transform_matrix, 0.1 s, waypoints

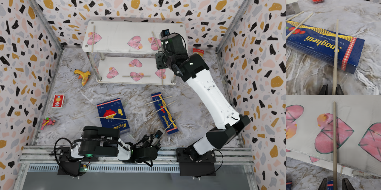R 378 -110 360, 75 18 -64, 24 -97 1, 21. L 104 -115 28, 68 -61 -40, -68 -73 -2, 13. Camera -125 -13 946, 46 -1 -89, 0 -100 1
right matrix: 0.616 0.239 0.751 0.378 0.163 -0.971 0.176 -0.110 0.771 0.014 -0.637 0.360; gripper: 0.021
left matrix: 0.277 -0.678 0.681 0.104 -0.287 -0.735 -0.615 -0.115 0.917 -0.025 -0.398 0.028; gripper: 0.013

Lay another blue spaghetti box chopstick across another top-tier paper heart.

right matrix: 0.618 0.254 0.744 0.354 0.170 -0.967 0.189 -0.115 0.768 0.010 -0.641 0.381; gripper: 0.024
left matrix: 0.272 -0.691 0.670 0.103 -0.300 -0.722 -0.623 -0.122 0.915 -0.031 -0.403 0.033; gripper: 0.000
